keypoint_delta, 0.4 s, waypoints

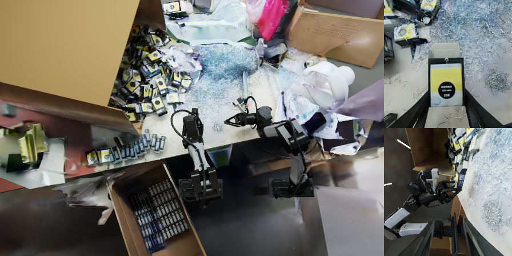R 179 1334 388, -99 0 -11, -1 99 16, 48. L 6 1371 380, 3 82 57, 100 3 -9, 56. Camera 1437, 0 97 26, 100 0 0

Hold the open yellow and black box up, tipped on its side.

R500500500500496499500504501 L565480471481490519490493500
